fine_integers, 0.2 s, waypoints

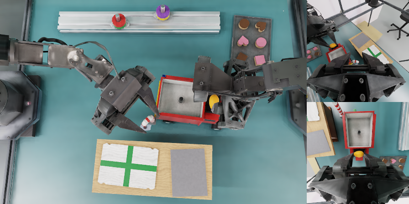R -11 -134 128, 3 30 -95, 99 -13 -1, 36. L -74 25 206, -49 -64 -59, -79 61 0, 41. Camera -167 -9 796, 23 4 -97, 1 -100 -4
-1088,-13353,12842,-21939,-19246,-3319,3556,-7360,2475,20569,9859,-20179,5071,4092

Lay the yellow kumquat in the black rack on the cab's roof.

-967,-13089,12959,-21955,-19143,-3353,2468,-7362,2474,20564,9853,-20187,5068,3964
